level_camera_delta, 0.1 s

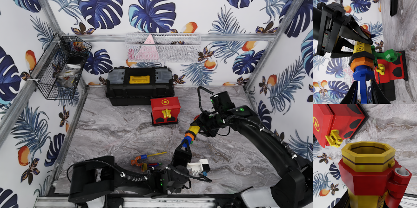R 177 688 414, -52 81 26, 65 58 -50, 41. L 119 682 330, 32 6 94, -11 99 -2, 23. Camera 900, 0 78 63, 100 0 0

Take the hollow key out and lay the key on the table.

R500500500500500500459 L506498508500501497499
